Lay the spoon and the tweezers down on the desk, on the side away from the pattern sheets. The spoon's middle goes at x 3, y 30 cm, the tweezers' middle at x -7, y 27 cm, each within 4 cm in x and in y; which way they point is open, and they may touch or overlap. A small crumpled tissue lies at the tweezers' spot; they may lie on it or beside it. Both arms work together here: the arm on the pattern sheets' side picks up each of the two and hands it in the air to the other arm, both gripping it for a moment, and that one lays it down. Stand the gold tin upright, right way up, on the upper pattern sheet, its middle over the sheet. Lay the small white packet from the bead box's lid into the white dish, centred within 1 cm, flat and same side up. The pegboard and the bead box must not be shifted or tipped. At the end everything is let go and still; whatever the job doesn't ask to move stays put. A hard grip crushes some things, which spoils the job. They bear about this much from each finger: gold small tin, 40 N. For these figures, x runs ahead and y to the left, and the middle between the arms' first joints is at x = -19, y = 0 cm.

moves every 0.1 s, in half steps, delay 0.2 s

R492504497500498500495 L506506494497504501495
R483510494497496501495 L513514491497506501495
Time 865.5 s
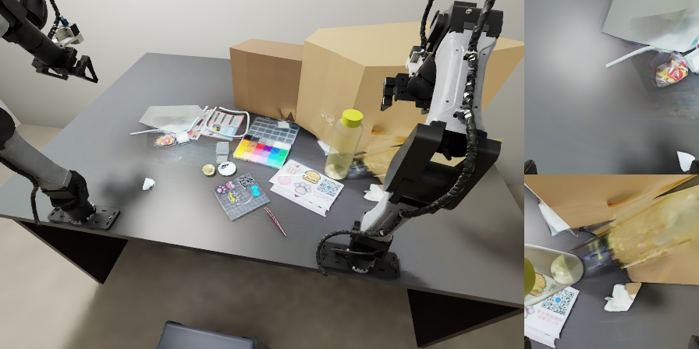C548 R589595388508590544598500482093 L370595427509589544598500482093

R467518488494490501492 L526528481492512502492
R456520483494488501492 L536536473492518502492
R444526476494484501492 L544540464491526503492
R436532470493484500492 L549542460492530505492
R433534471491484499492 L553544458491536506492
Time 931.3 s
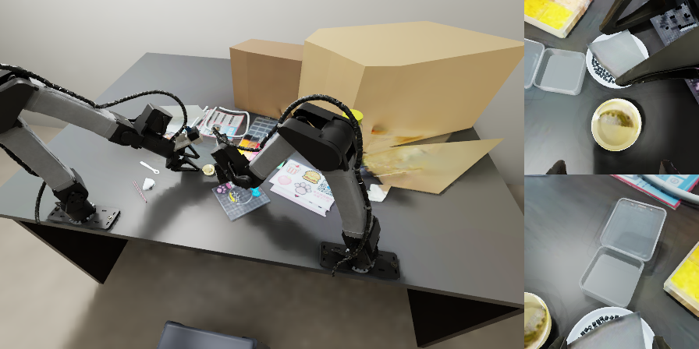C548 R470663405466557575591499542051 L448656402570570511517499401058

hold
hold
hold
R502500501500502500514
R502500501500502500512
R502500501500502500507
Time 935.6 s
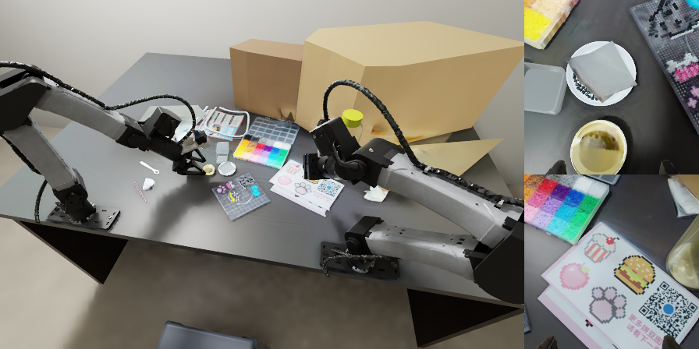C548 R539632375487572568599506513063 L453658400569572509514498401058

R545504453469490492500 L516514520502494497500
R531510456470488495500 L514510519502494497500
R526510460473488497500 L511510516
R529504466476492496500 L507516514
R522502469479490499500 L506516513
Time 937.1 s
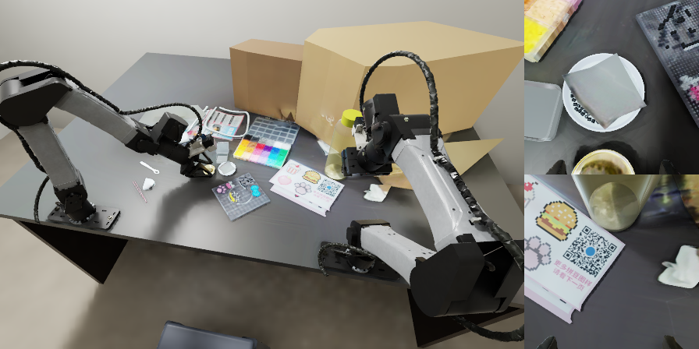C548 R564629367501590544600498502063 L458663401571570510515499401058

R489502484497492505500 L496516509
R490502486497494505500 L497516508
R490502486497494505500 L497514508
R493502488498496503500 L498508506
R494500491 L500502504
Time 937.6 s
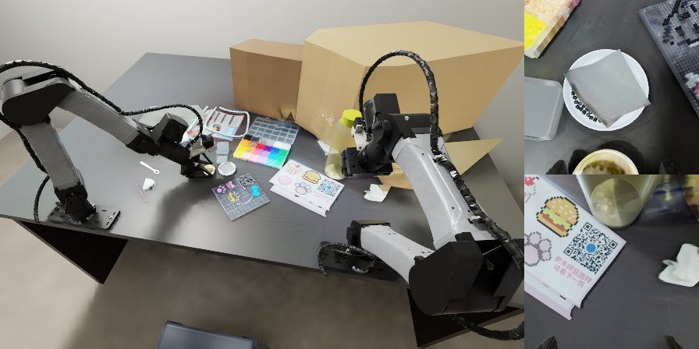C548 R564629366499591542600499504063 L458664401570571510515499401058

R496500495
hold
hold
hold
hold
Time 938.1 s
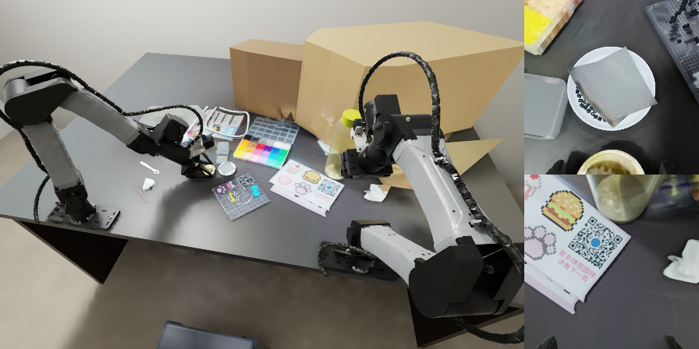C548 R563629365498591542600500505063 L458665402570571511517499401058

L498500499500500500495
L498502499500500500495
L498500499500500500492
L500500500500500500492
L502498501500500500492
L502498501500500500492
L502498501500500500492
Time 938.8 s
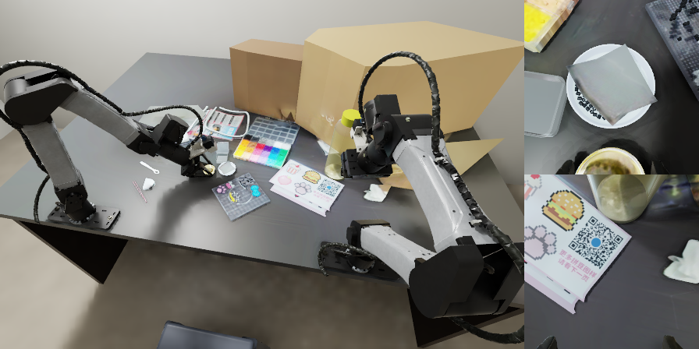C548 R563629365498591542600500505063 L458665402570571511517499401046

L502498501500500500492
L502498501500500500492
L502498501500500500495
L502498501500500500495
L500500500500500500506
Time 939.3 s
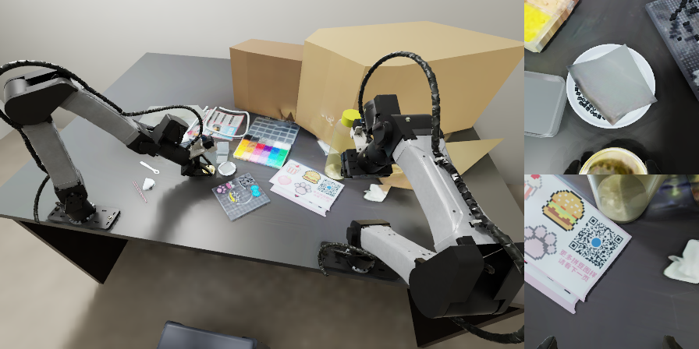C548 R563629365498591542600500505063 L458665402570571511517499401039

L500498500
L500498500
L500500500
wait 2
L502490501504500498500
L502480501505500496500
L502460501508500491500
L502440501510502488500
L501418498511502483500
L498412496511502483500
L506418494509502487500
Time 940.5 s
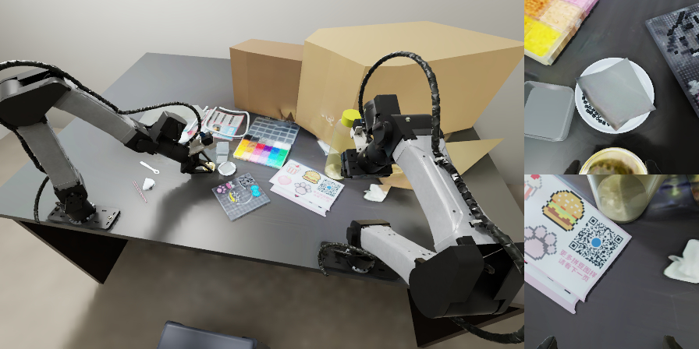C548 R563629365498591542600500505063 L458661403571569513517501401039

L514424493505502492500
L540442490
L564448489501500498500
L579462484
L582486487498498503500
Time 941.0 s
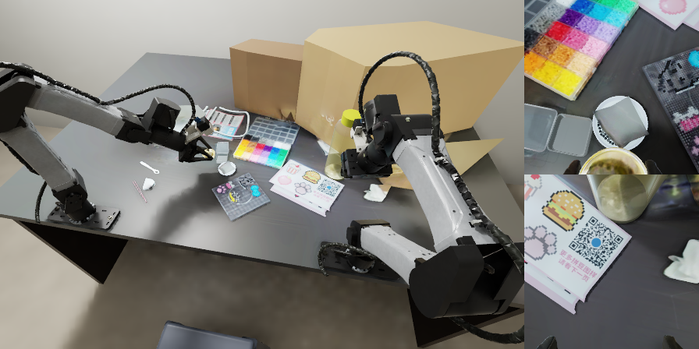C548 R563629365498591542600500505063 L462645403577562517518505402039

L579502489496494507500
L578504491496494509500
L580498490496494507500
L582496491497494505500
L580498490497496505500
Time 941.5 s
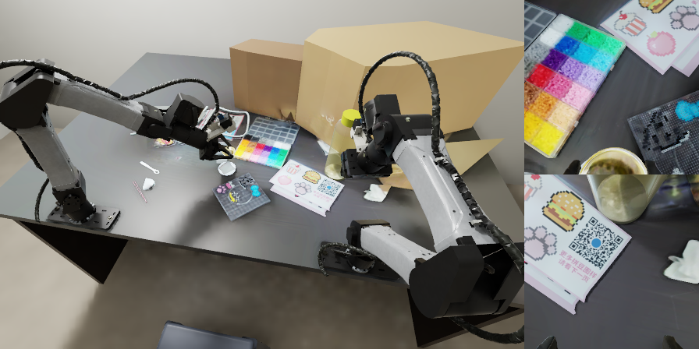C548 R563629365498591542600500505063 L477643401576563516517504402039

L579502489496496507500
L580502487496496507500
L580504487496496507500
L579506484497496508500
L577506483497496508500
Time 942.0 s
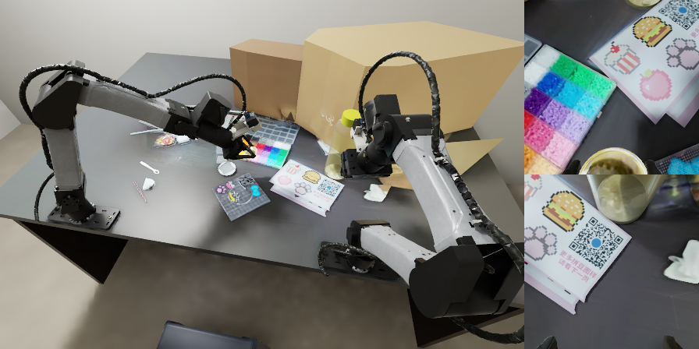C548 R563629365498591542600500505063 L497642400574565516519503402039

L577508483496496509500
L576508482495496508500
L575514484495496508500
L571522482495498511500
L569536482495498511500
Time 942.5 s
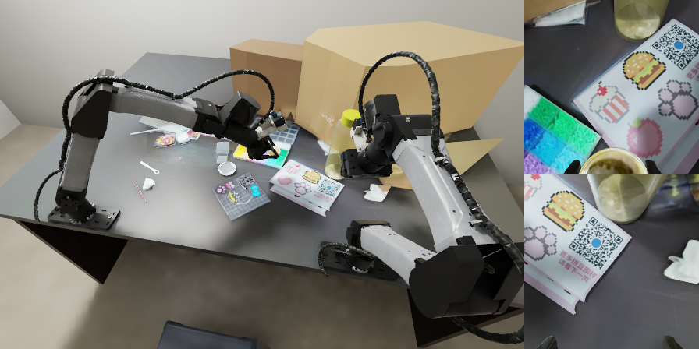C548 R563629365498591542600500505063 L514641399573566517521501402039

L562546481495498511500
L538544482495498511500
L523548484496498509500
L516544486497500508500
L520538487
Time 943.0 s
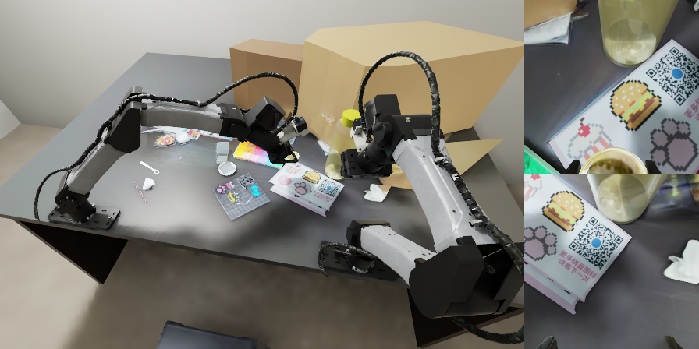C548 R563629365498591542600500505063 L528646398570569516523500403039

L522534488
L516528486
L513524484
L510520485
L511520486
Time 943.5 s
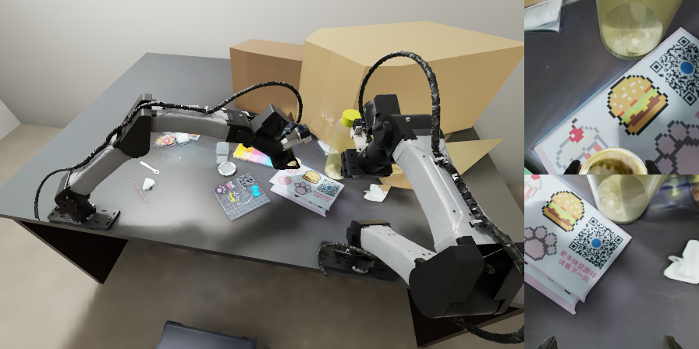C548 R563629365498591542600500505063 L530652398568571516523499403039

L511524486
L510530488
L510528488
L509524487
L507524485
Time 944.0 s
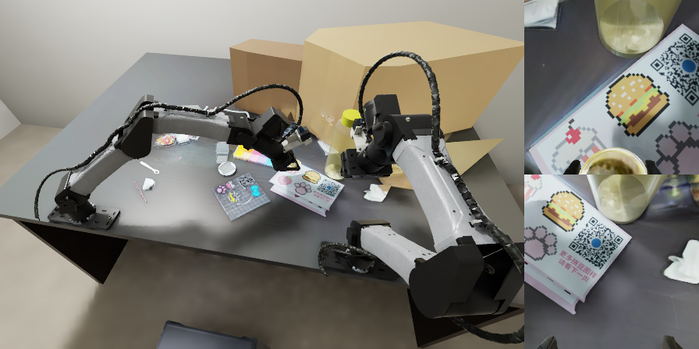C548 R563629365498591542600500505063 L530653398568571516523499403039

L507524485
L504524486
L503524488
L501516491
L501506498
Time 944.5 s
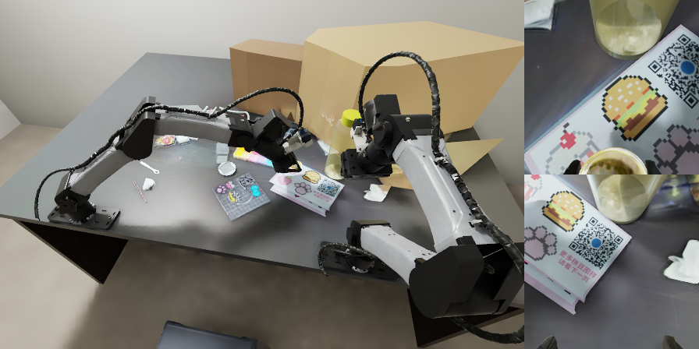C548 R563629365498591542600500505063 L531655397569571516523499403039

hold
L501496503
hold
hold
hold
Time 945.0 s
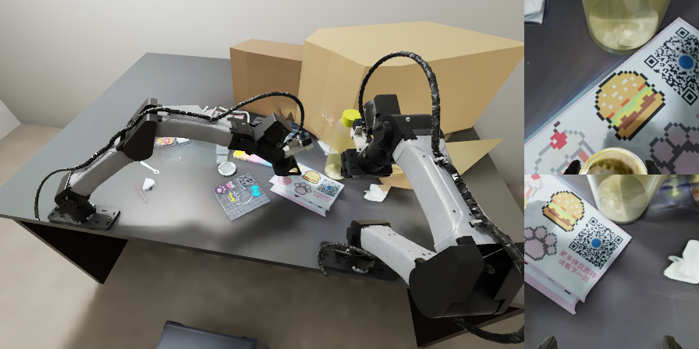C548 R563629365498591542600500505063 L531657396569571515522500403039

L499506502
L499514502
L499520502
L499522502
L501520503
L501518503
L502518504
L502520501
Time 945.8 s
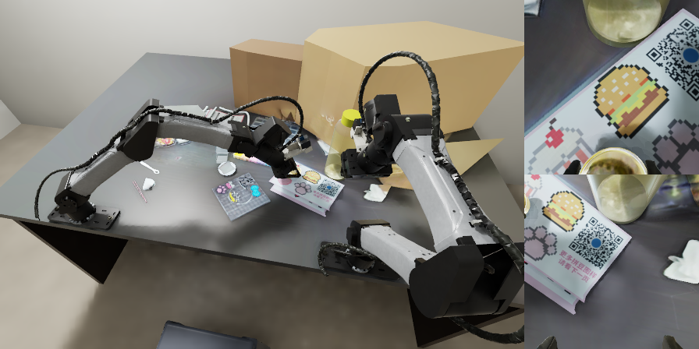C548 R563629365498591542600500505063 L531660396569571515522500403039

L502516501
L499512502
L501508503
L501506503
hold
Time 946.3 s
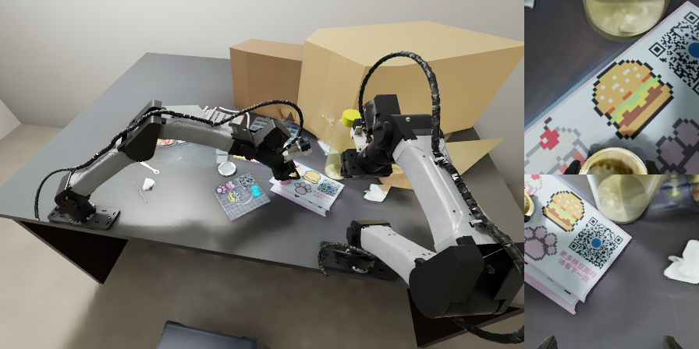C548 R563629365498591542600500505063 L531662396569571515522500403039

L500504500
L500504500
hold
hold
hold
hold
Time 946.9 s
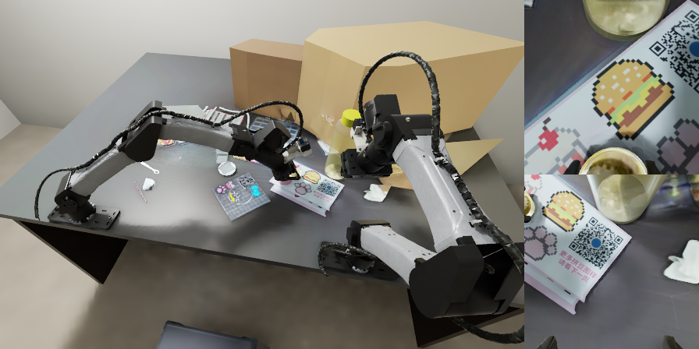C548 R563629365498591542600500505063 L531663396569571515522500403039

hold
hold
L500498500500498500517
L500498500500498500517
L500498500500498500510
hold
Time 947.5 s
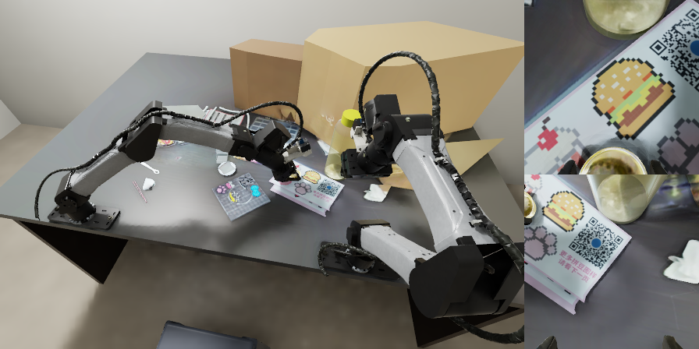C548 R563629365498591542600500505063 L531663396569571515523500403050

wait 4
L500488500
L500478500501500498500
L500456500502500494500
L502436501503500492500
L500408500503502488500
L500380500504502483500
L482364495503502485500
L464358489503502488500
L450380485500502496500
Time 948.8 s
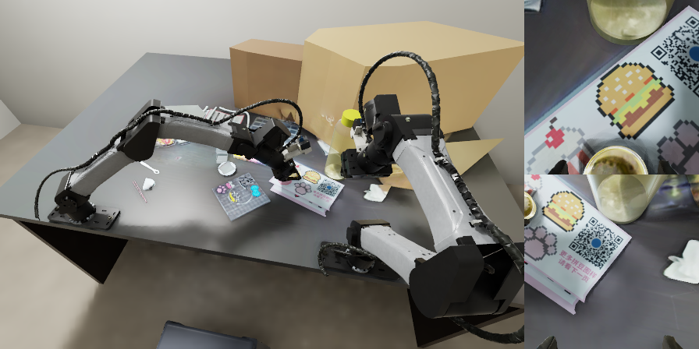C548 R563629365498591542600500505063 L531661396569571516524500403055

L450406485
L455434488501502503500
L457454489498502506500
L469462492
L469458492
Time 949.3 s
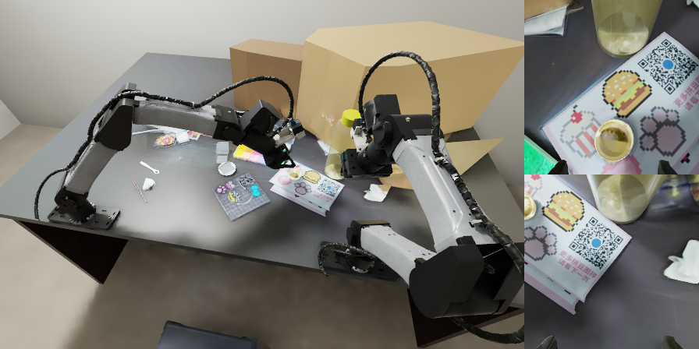C548 R563629365498591542600500505063 L524644395571569517524500403055

L472450492
L472444492501502498500
L477438492
L477440492501502498500
L475446494
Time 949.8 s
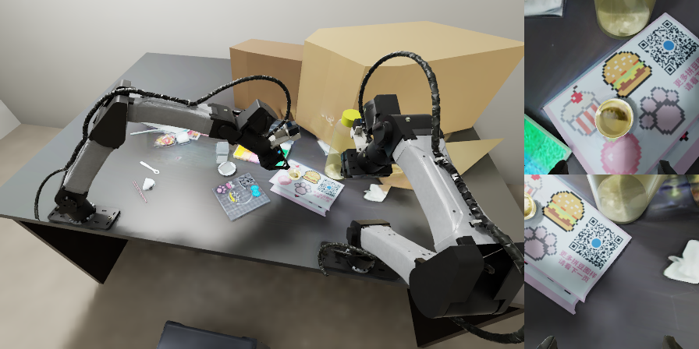C548 R563629365498591542600500505063 L520645394567572516524500403055

L480452494
L484456495
L486458496
L488458497
L488458497
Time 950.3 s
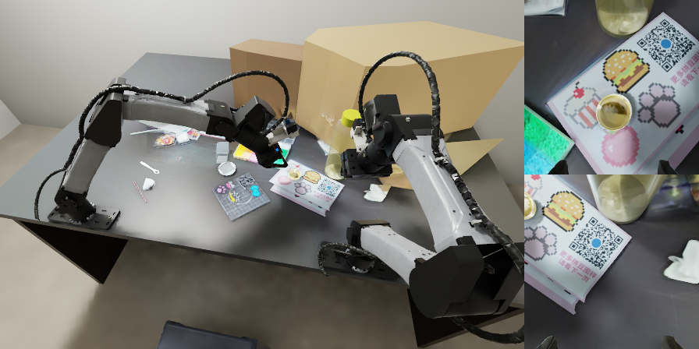C548 R563629365498591542600500505063 L518643393567573516524500403055

L491456496
L492458497
L497470498
L498490499
L498508499
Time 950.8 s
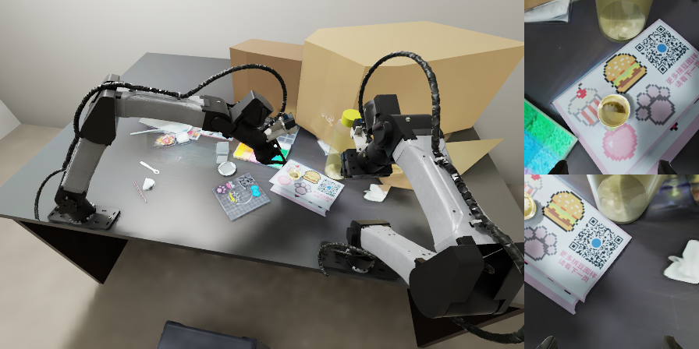C548 R563629365498591542600500505063 L517638393568571516524500403055

L498514499
L500512500
L500510500
L502510501
L503510499
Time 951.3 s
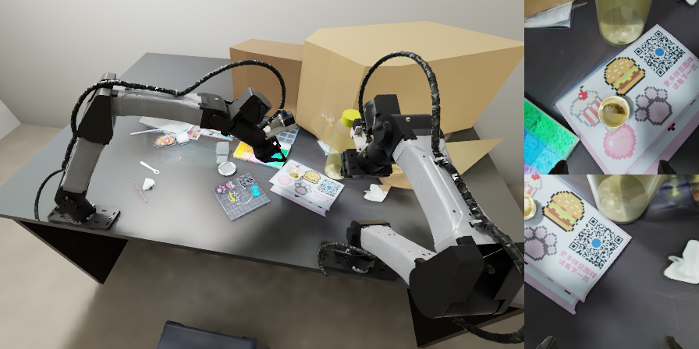C548 R563629365498591542600500505063 L517636393568571516523500403055

L503508499
L502508501
L502508501
L502508501
L503508499
L502508501
L502508501
L502508501
L503506499
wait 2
L500494500
L502494501
L500494500
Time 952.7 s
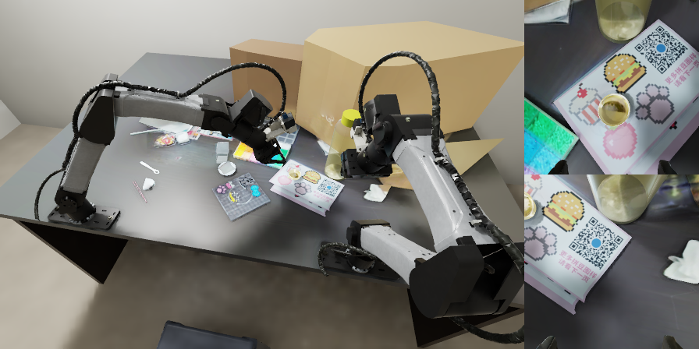C548 R563629365498591542600500505063 L517638393568572516523500403055

L500494500
L500494500
L502494501
L500494500
L500494500
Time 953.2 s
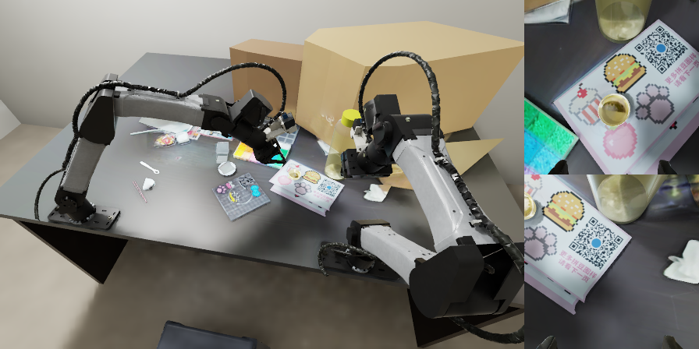C548 R563629365498591542600500505063 L517638393568572516523500403055

L500496500
L500496500
L500496500
L500496500
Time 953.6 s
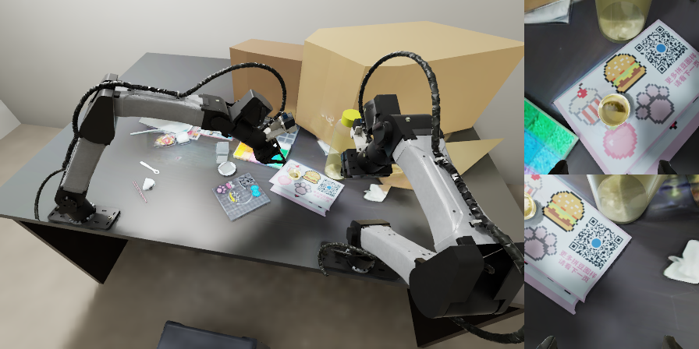C548 R563629365498591542600500505063 L517638393568572516523500403055

done
